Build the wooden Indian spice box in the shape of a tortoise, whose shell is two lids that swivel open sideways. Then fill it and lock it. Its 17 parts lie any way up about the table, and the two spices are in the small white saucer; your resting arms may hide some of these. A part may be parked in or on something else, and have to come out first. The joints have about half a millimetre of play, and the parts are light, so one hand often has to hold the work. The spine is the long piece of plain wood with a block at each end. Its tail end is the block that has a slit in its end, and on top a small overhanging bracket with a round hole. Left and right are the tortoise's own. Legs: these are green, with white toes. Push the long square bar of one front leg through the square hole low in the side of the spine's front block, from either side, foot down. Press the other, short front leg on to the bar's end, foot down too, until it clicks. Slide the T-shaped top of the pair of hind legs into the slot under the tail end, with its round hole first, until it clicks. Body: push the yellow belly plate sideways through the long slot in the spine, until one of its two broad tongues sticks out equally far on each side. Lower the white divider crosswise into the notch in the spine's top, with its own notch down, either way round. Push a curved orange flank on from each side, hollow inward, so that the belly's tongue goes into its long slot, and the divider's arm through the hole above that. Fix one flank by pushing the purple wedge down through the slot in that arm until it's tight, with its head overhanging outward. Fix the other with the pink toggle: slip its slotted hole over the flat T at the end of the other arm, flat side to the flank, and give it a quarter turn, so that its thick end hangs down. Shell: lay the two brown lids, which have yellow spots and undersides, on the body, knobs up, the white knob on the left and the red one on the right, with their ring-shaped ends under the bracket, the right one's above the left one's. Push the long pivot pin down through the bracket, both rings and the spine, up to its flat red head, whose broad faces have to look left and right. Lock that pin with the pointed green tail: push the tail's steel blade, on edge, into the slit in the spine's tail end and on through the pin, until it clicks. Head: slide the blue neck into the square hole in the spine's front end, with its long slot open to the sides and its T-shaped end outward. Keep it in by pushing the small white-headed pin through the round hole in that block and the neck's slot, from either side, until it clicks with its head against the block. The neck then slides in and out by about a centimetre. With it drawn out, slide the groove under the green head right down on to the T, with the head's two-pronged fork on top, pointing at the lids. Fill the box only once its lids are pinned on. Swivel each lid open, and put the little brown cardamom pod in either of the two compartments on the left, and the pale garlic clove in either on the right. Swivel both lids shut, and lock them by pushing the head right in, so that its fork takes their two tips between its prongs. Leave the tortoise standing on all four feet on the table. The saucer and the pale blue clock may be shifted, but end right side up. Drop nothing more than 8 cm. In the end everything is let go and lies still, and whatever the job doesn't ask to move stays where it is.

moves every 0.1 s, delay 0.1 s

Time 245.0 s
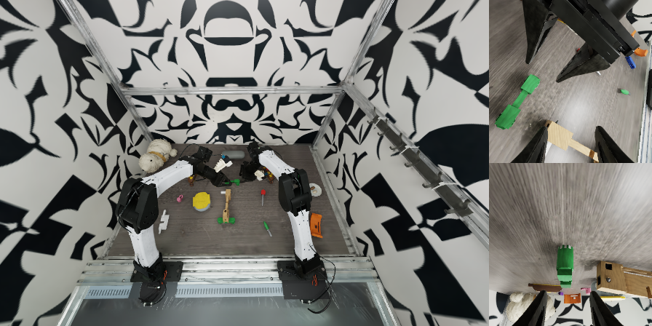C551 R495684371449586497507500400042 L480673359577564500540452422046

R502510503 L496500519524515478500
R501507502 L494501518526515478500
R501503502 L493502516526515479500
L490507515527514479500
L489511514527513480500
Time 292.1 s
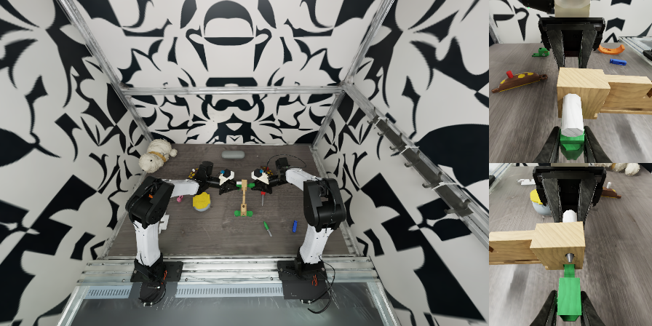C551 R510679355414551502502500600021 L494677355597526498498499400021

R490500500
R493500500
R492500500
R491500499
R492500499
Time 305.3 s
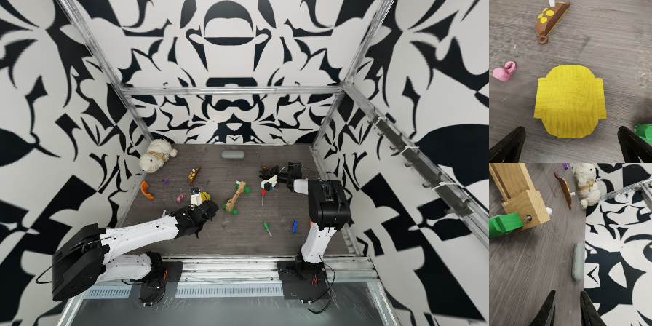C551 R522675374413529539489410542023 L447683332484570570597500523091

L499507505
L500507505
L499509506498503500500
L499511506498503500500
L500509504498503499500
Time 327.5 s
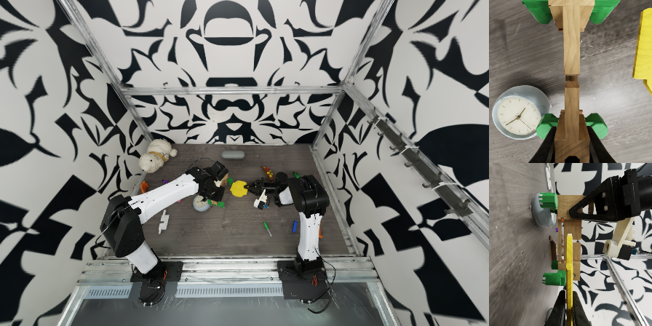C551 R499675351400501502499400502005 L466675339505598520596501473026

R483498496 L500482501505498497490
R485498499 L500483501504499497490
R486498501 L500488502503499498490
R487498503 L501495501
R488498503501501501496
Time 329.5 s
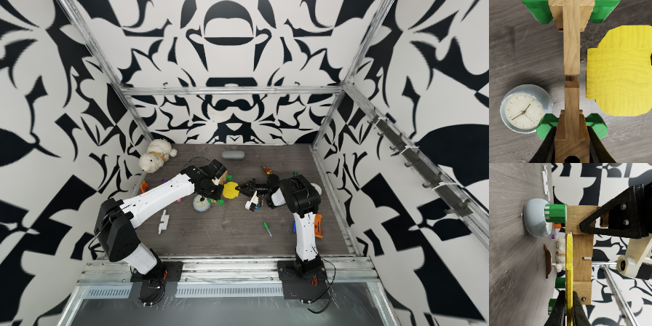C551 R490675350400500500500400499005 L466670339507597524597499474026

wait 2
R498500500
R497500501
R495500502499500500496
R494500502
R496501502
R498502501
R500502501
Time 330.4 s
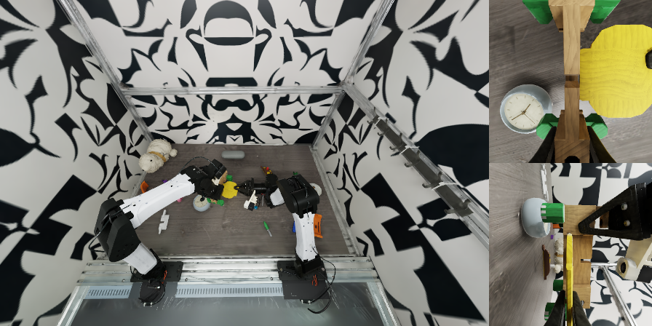C551 R488674351400500500500400499005 L466670339507597524597499474026

R500502500
hold
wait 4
R500502500499500501496
R499501500
R497501500
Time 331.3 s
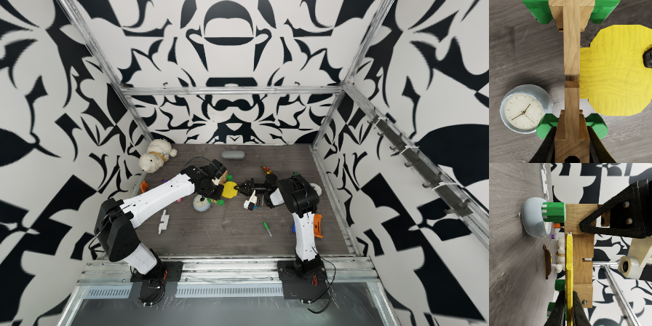C551 R488676351400500501500400502005 L466670339507597524597499474026

R496497501
R495496502
R495497503
R495498503
R496498502 L502501499
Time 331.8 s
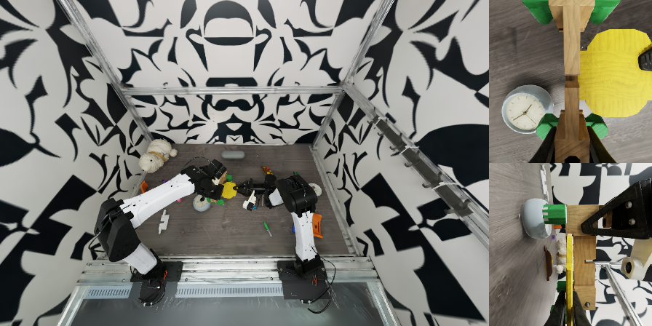C551 R486676351400499500501400502005 L465670340506597525597501475026

R497498502 L502501498
R497498501 L503501498
R497498501 L502501498
R497498501 L502501499
R498498501
R498498501 L502501499
R499498500 L502501499
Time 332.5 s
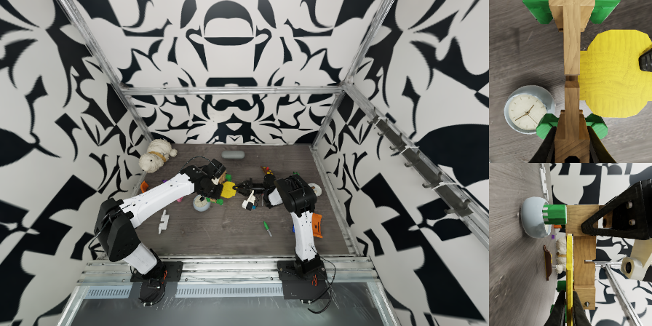C551 R486676351400499501501400502005 L465670340506597525597501475026

R499498500 L502501499
R499498500 L502500499
R499498500 L502500499
R500498500 L502500499
R500498500 L502500499
R500498500 L502500499
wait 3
R502500501 L496500500
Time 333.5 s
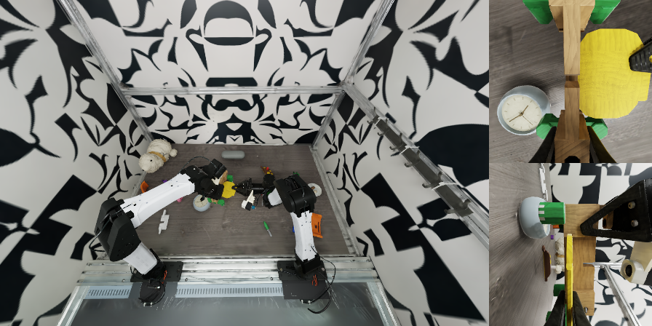C551 R485675351400499501501400501005 L466671339509597523597498474026

L495500501
L495500501
R498500502 L496500501
R494500502 L496500501
R490500503 L496500501
R487500504 L496500500
R485500504 L498500499
R484500504
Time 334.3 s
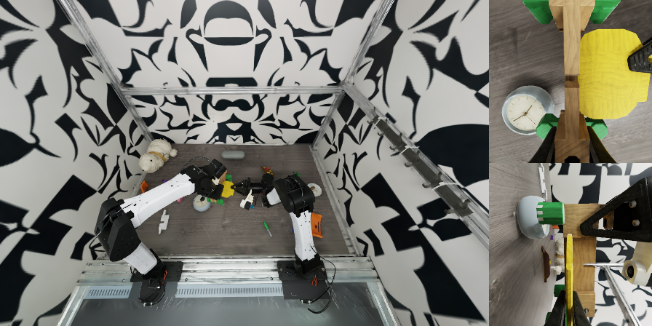C551 R483675352400499500501400501005 L465671340505597525597501475026

R488500504 L502500499
R489500504 L504499499
R490499504 L504499500
R489499503 L504499500
R487499503 L504499500
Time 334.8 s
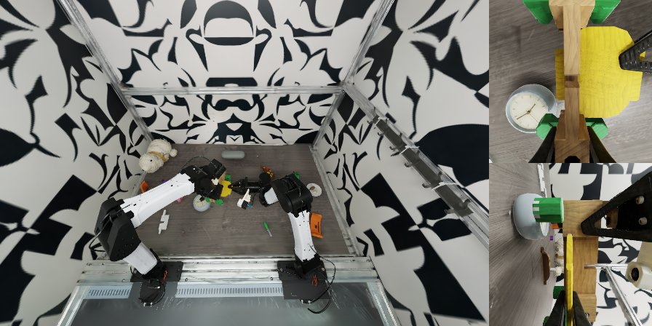C551 R479675353400499500501400501004 L464671340505597524597501476026

R487499503 L503499500
R488499503
R492500501
R494500500
R496500500
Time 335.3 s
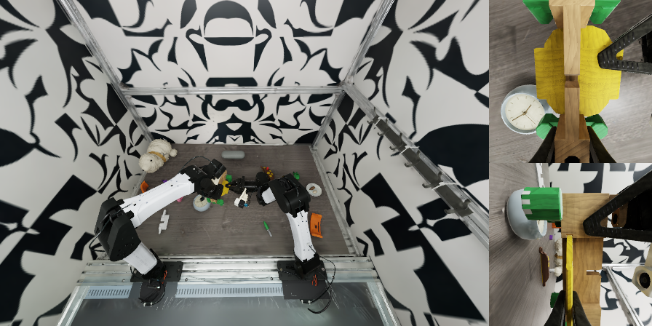C551 R476675354400499501501400501005 L465671340507597524597499475026

R497500500
R497500500
R497500500
R497500500
R498500499
hold
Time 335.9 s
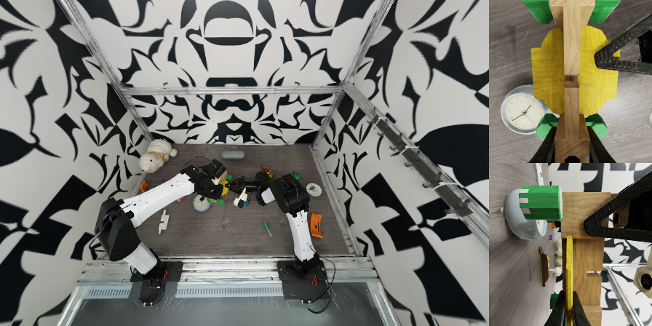C551 R476675354400499501501400501005 L465671340507597524597499475026

hold
hold
R499500499
R497500500
R498500500
R498500500
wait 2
R502500500
R504500500
R504500500
R504500500
R504500500
R504500501
R503500500500500500521
R503500500500500500521
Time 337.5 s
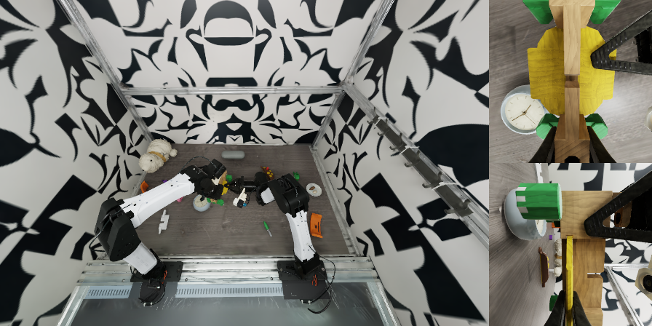C551 R475675354400499501501400501008 L465671340507597524597499475026

R502500499500500500516
hold
R501502499
R501502499
R514502500
R528502500
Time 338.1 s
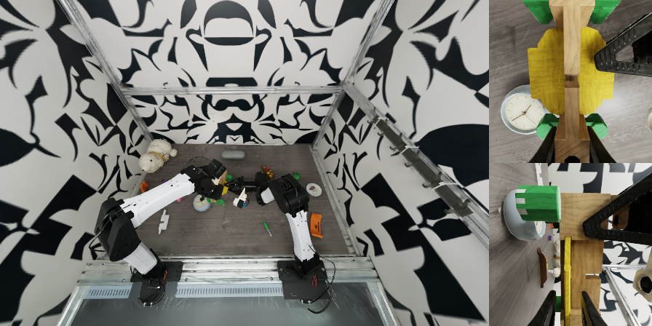C551 R476675354400499500501400500024 L465671340507597524597499475026

R538501500
R540496499
R524491497
R510488496503497501500
R512484497502497501500 L510502500
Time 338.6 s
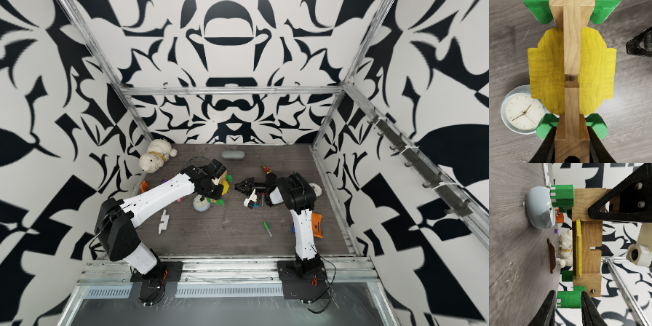C551 R489678355400500503500400502024 L465671340507597524597499475026

R521482497 L519504500
R529475498 L533504500
R534469500 L543503504
R528470499 L540503505501498500490
R523473495 L524515504501496501490
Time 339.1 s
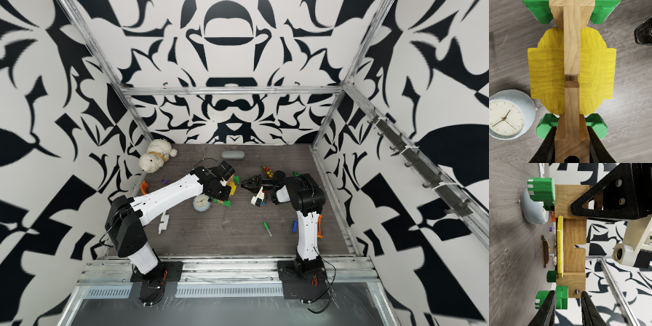C551 R500669356400498503502400498024 L478671339510597524596498471026

R520479494496498499500 L508526503500495502490
R518482494495498499500 L502532505501495502490
R511487496496498499500 L499535506500496503490
R505494497497499499500 L500532506501497502490
R501499497496499499500 L501526507501497501490
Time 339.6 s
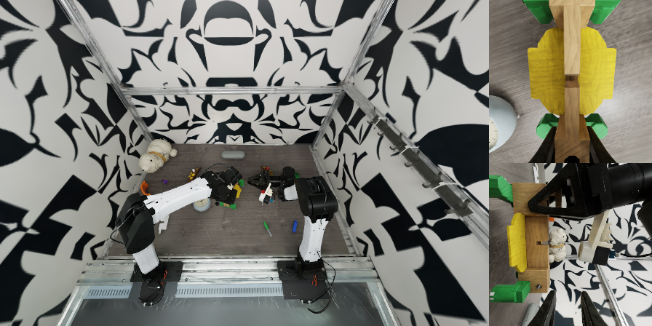C551 R506663355400499501501400499024 L481679337509597523596498472026

R500498498 L501518507502497501490
R500497498 L501516507501497501490
R500496498 L500517506501497502490
R500496499 L498519504500498502490
L497520503500498503490
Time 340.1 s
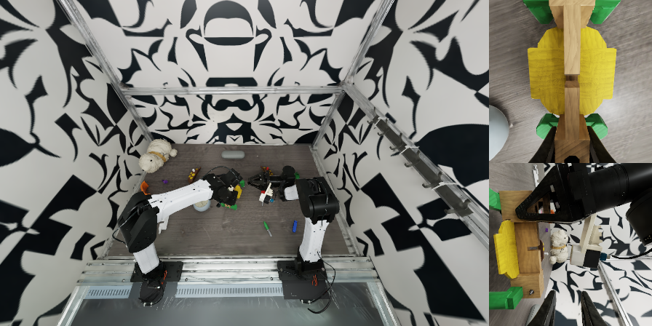C551 R506663354400500501500400501024 L482682338510596525596497472026

L498520503500498503490
L498519504500498502490
L498516504500498502490
L498514503500498503490
L498511504500498503490
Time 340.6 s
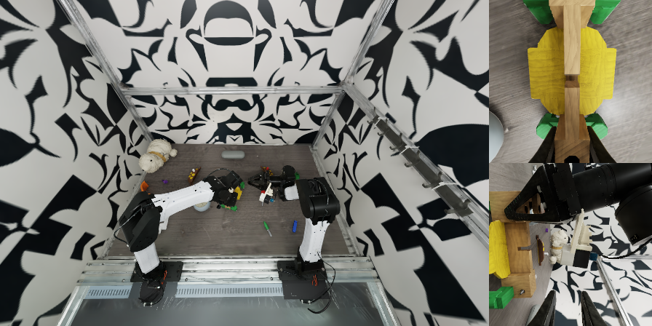C551 R506663354400500501500400502024 L481685338510596525596497472026

L498511503500498503490
L498510503500498502490
L498510503500498502490
L498509503500498502490
L497506502
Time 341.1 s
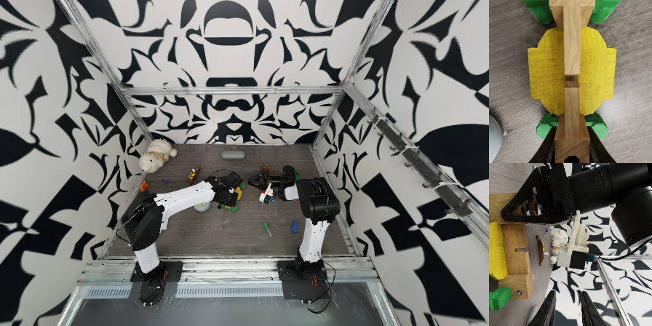C551 R506663354400500501500400502024 L481687339508596525596499472026

L498503501500498501521
L498501501500499501521
L498501500500499501519
L498502497
L498502496
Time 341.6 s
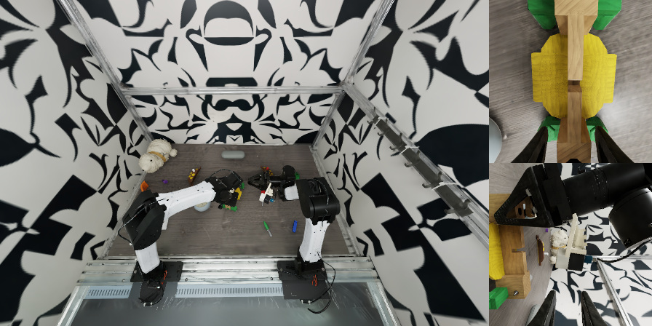C551 R506663354400500501500400502024 L481687340508596527597500474046

L498502496
L498502496
L498502496
L498502496
L499502497
L499502498
L500501498
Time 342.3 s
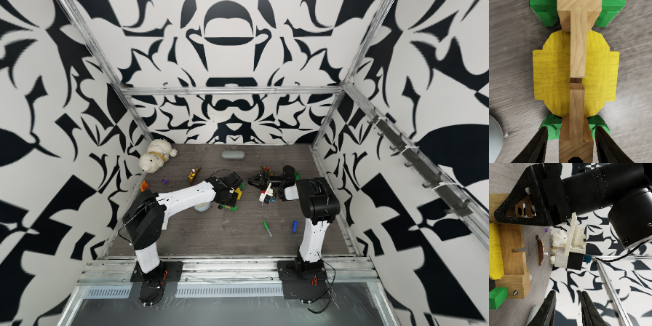C551 R506663354400500501500400501024 L481688340507596526597500474046

hold
R494500498495500501500 L500487496
R489499496490501501500 L498474492
R486499495485502501500 L498459490
R484501494481503501500 L500445490502500497500
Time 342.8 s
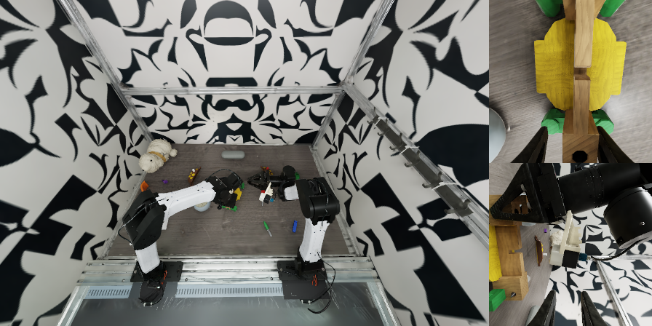C551 R505662354400499501501400504024 L479687338504597523597502474046

R484500496480504500500 L501437491503500496500
R484500497478506501500 L489442497503499498500
R483501497475507501500 L477452503501497500500
R487503498478506500500 L475468503500497501500
R488503499479506500500 L468480508500496502500
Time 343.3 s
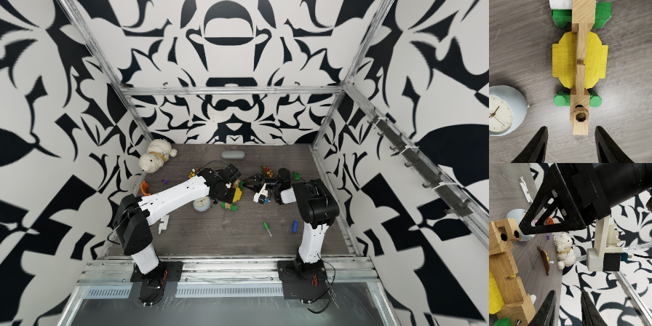C551 R498661350400499503502404527024 L475671337504597522597502477046

R490502499480506500500 L464488509501497503500
R488505497478505501500 L461491512502497503500
R487506496477505501500 L456495510501497503500
R488506497477506501500 L455497509501497504500
R489504497478506501500 L456498508501498504500
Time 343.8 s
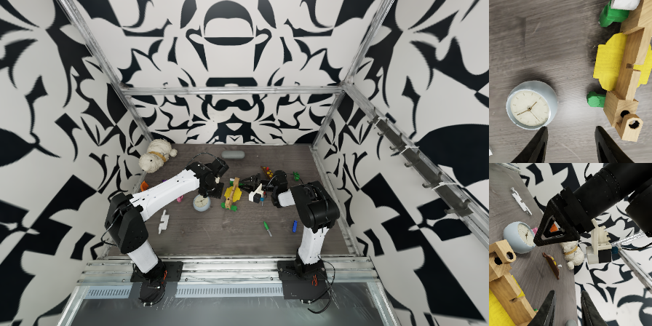C551 R493661348400500507504412547024 L460673342497598518599506485046

R489503496479506501500 L457498507502498503490
R489504496478506501500 L457499506502498503490
R489506496478506501500 L458499506503498503494
R490506496477506501500 L459499505503498503500
R491506496477506501500 L458499504503498503500
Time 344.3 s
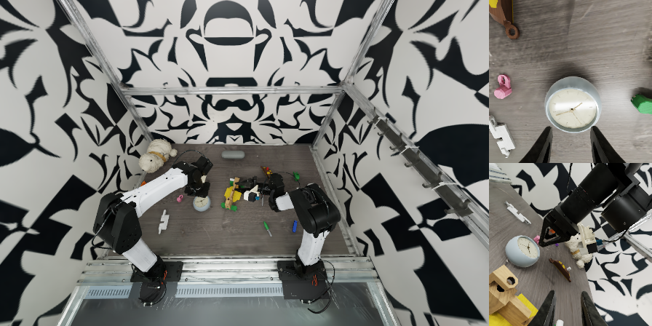C551 R489661345401500512507424564024 L442678342491599512599510492036

R491506495478506501500 L458500503503498503500
R491506495478506501500 L458500500503498503500
R491507495478506501500 L458501498502498504500
R492507495478506501500 L459501497502498504500
R493508495478506501500 L459502495502498504500
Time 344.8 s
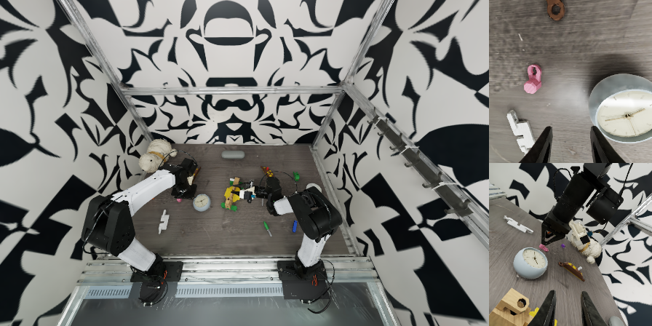C551 R485661342401502516511440579024 L425682340487599506599514499036

R493508494478506501500 L459502491501498503500
R493508494478506501500 L460502490501498503500
R493508494478507501500 L462502488501498503500
R494508494478507502500 L463504486501498503500
R495508494479507502500 L464504485500498503500
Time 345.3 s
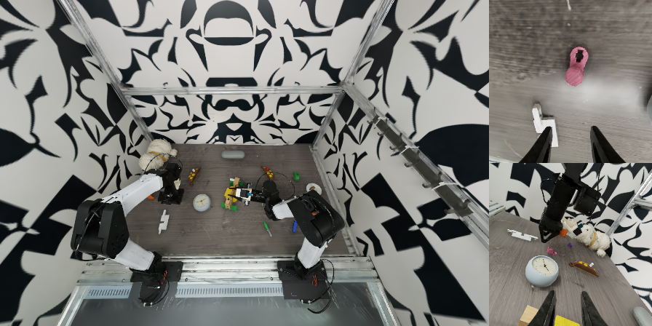C551 R483662339402504519516457589024 L410687334484599500599516505036

R495509492476507502500 L466508485501498503500
R494508491474508503500 L468512486501499503500
R494509489473509503500 L479507492502501503500
R494510489472509503500 L488500500504502503500
R496511490471510503500 L495494507506503503500
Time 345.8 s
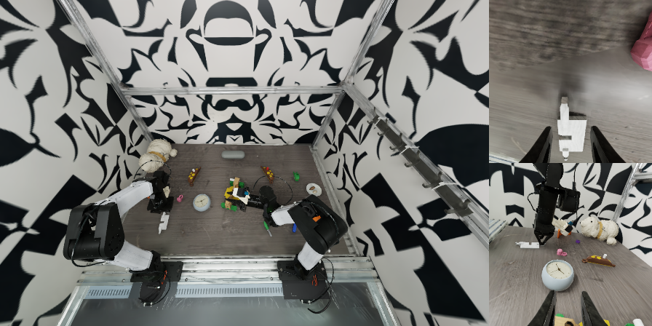C551 R480663333403507524522483596024 L399693326484598493598517510036

R497511490471511504500 L497493506505503502500
R498513490471511504500 L497493504504502502500
R499514490471511504500 L497493504504502502500
R500514490472512505500 L498494503503501502500
R501513490472512505500 L498496502
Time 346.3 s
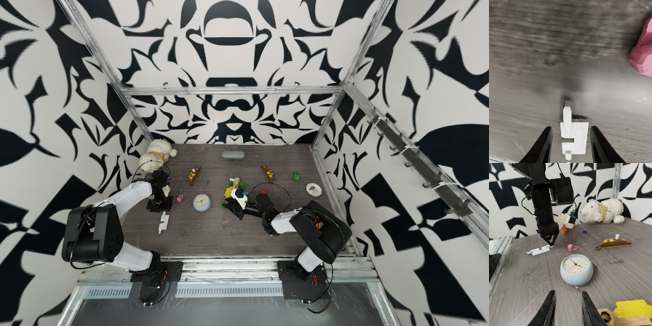C551 R478667327406513530532518593024 L398691328482598497598518509036

R502513490473512506500
R503512491474513506500
R504514490474513506500
R505514490474513507500
R506514492477513507500
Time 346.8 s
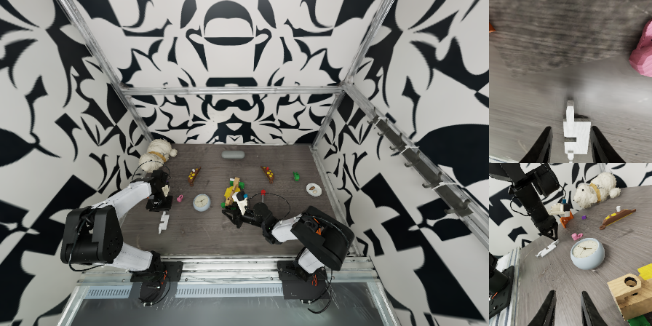C551 R478673320409520535541548578024 L398691328481598497598519508036

R506513495481512507500
R505509497485511507500
R504507499489509506500
R503509499490508504500
R503510499491507504500
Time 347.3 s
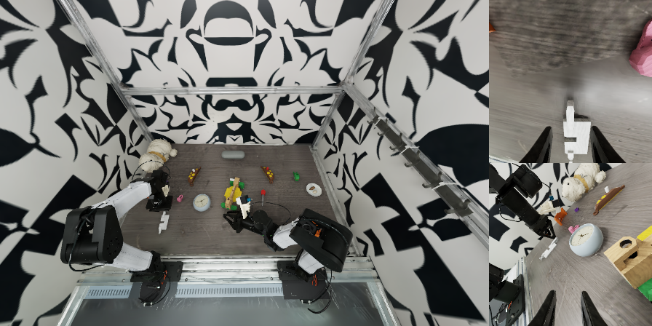C551 R480676317411522541545564562024 L398691328481598497598519508036

R503511498492506503500
R504512497492506503500
R504509498494505503500
R503505500496504502500
R502503501498503501500
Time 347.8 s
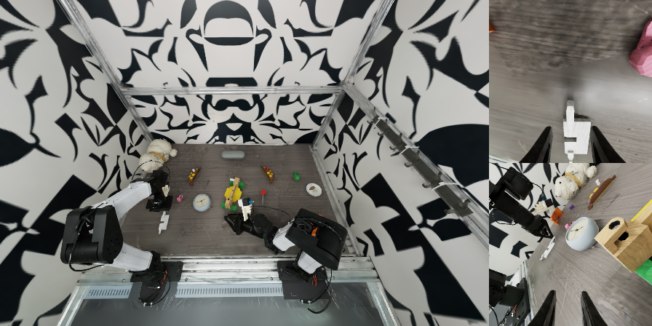C551 R481679316413524543546571554024 L398691328481598497598519508036

R501503501
R501503501
R500502500
R500503500
R500503500
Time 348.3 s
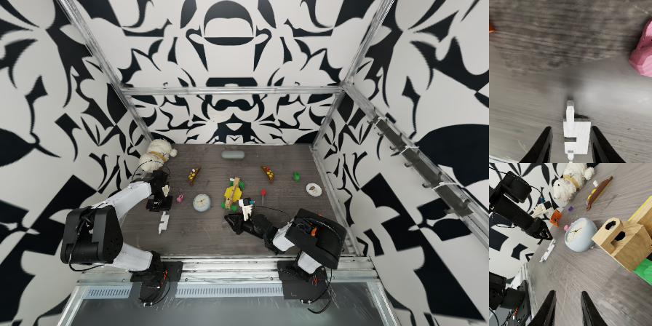C551 R481679316413523544546571553024 L398691328481598497598519508036

R501503501
hold
hold
hold
hold
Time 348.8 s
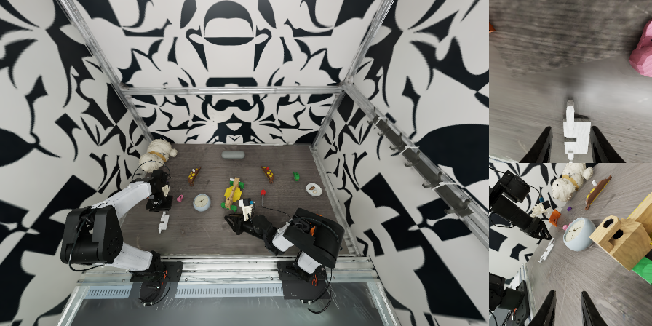C551 R481679316413523544546571553024 L398691328481598498598519508036

L499504501
L498507502
L498511501
L497514501
L497513499
L497515497
L497516495
L497516495
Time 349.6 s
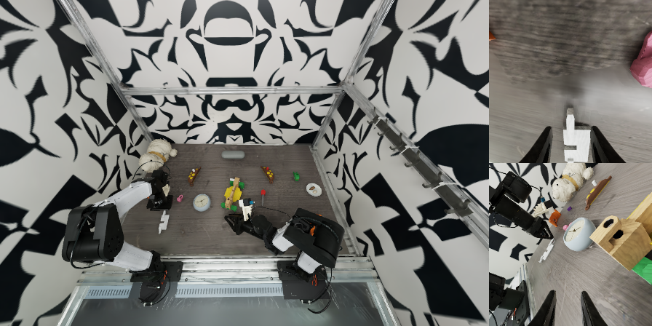C551 R481679316413523544546571553024 L397693329481598499598519509036

L497516495
L497516496
L498516495
L498513495
L499511495
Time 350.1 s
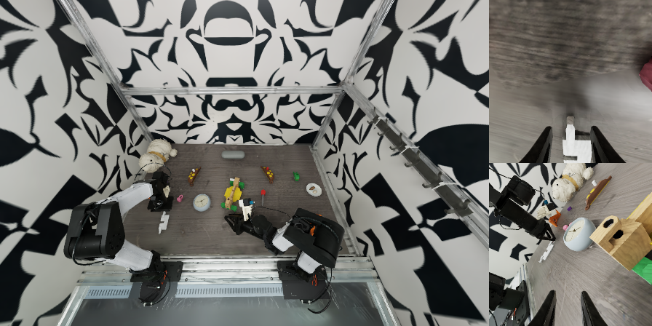C551 R481679316413523544546571553024 L397696329481598499598519508036

L499509495
L499509494
L499509494
L499509493
L499507494
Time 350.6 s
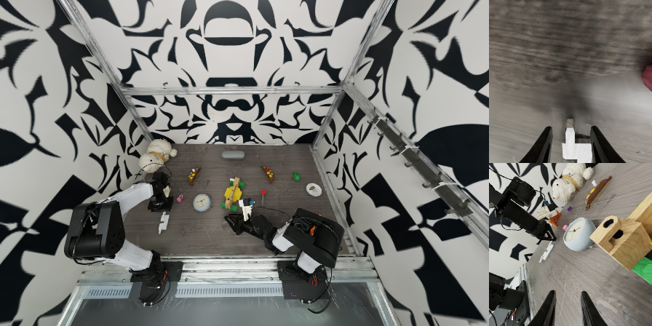C551 R481679316413523544546571553024 L397697329481598498598519508036

L499504497
L500501500501500500464
L500501501501500500464
L501500500500500500484
L501500500500500500493
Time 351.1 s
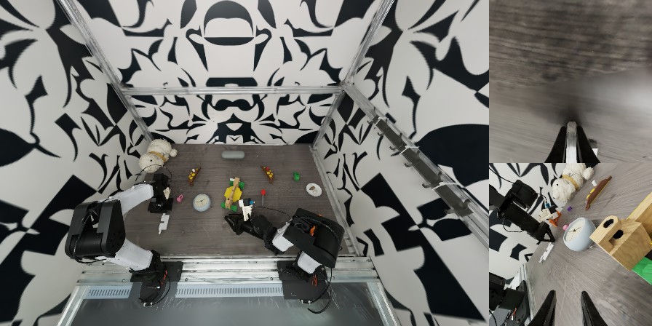C551 R481679316413523544546571553024 L396698328481598498598519508008

L501500500500500500493
L500500500500500500493
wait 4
R500500500500500500510 L500487500
R500500500500500500510 L501473499
R500500500500500500506 L511466506506497498493
L522460516513494497493
L532464519518491494493
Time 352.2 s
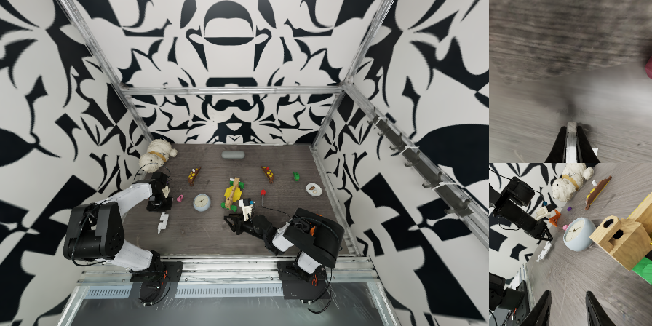C551 R481679316413523544546571553034 L398693329482598501598518510008

L539470520519488492493
L540474518519486489493
L541475519520485488493
L543477518520485486493
L544479516520485484493
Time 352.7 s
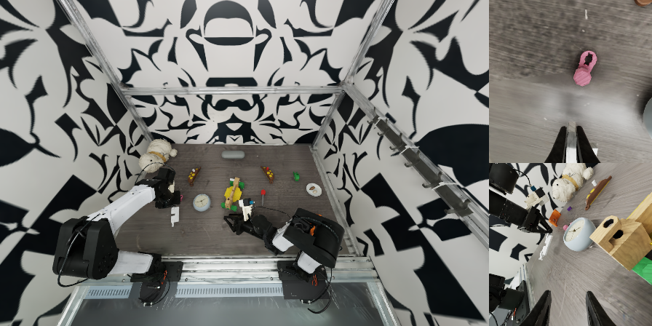C551 R481679316413523544546571553034 L414685335491598520597504523008

L545483513518485482493
L545484513517485480493
L547486512516486478493
L547487511516487477492
L548488509515488476492
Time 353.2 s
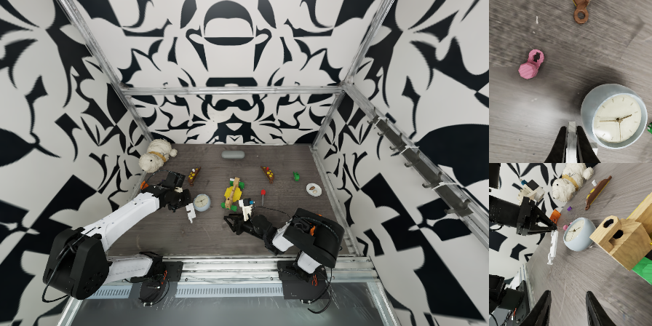C551 R481679316413523544546571553034 L431683336507593535592480534008

L549488508514488474492
L549488506513489473492
L547488505511490473492
L535486507510492478492
L531484507509493480492
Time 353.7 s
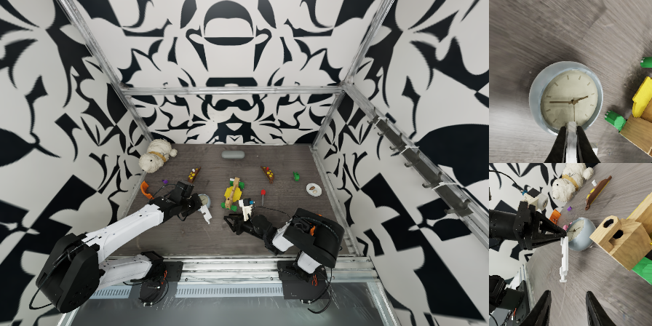C551 R481679316413523544546571553034 L447685333526586544580456540008

L528483505508494481492
L528484503507496482492
L526484502507497484492
L519484505506497488492
L516484505506498489492
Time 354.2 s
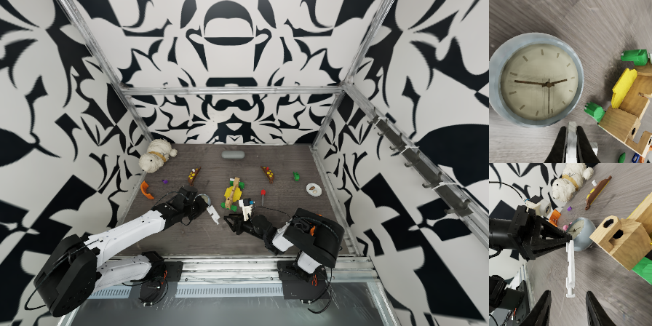C551 R481679316413523544546571553034 L454685331536581547571444543008

L514484505506498489492
L515485502505499490492
L515485501505499490492
L516485502505499490492
L515485502505499490492
